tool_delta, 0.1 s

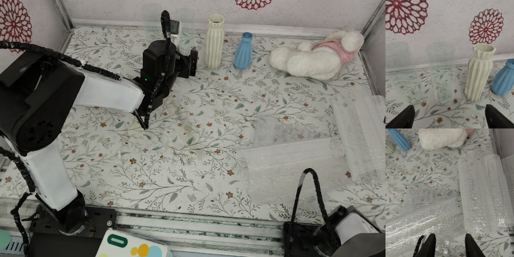R 402 425 277, -3 78 62, 98 14 -14, 35. L -38 513 582, 23 21 95, 97 1 -24, 82. Camera 692, 0 85 52, 100 0 0

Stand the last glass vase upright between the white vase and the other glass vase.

R500500500500500500501 L499499484503496499501
